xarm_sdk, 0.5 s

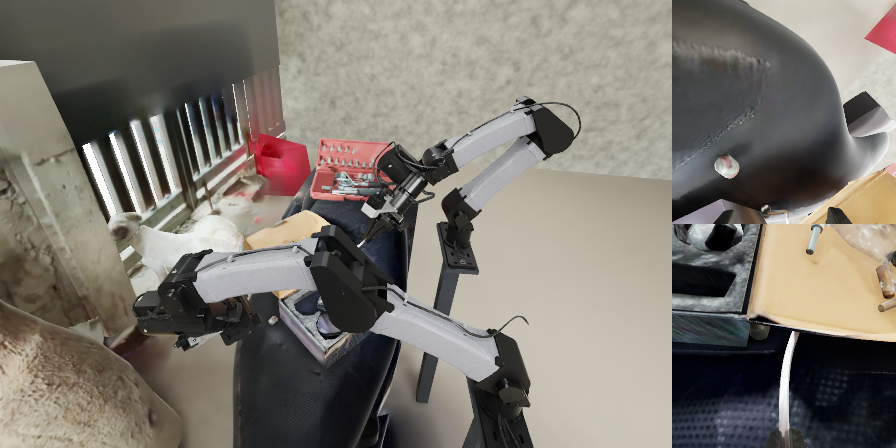R 240 -133 86, 59 45 -67, 74 -62 24, 5. L 474 100 57, -11 -74 -66, 60 -58 55, 47. Camera 235 607 625, 9 -82 -56, -99 -11 0
right.set_servo_cartesian([240.4, -132.7, 86.0, 160.1, -44.7, 64.3])
right.set_gripper_position(44)
left.set_servo_cartesian([473.9, 100.2, 57.0, 140.2, 30.7, 22.8])
left.set_gripper_position(436)

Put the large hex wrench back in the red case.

right.set_servo_cartesian([223.3, -142.2, 81.5, 163.3, -42.9, 60.6])
right.set_gripper_position(0)
left.set_servo_cartesian([473.8, 100.1, 57.1, 140.1, 30.8, 22.8])
left.set_gripper_position(444)
